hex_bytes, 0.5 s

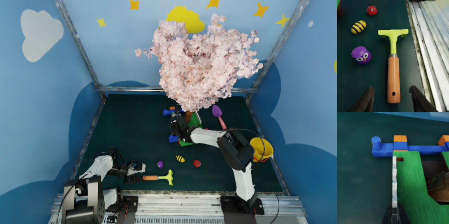R 58 809 563, -16 63 76, 98 0 21, 6. L -121 808 248, 83 55 0, 0 -1 -100, 48. Camera 870, 1 77 64, 100 -1 0

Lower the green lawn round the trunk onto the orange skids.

7F18188118057FC7F8FFF800800800800800800774
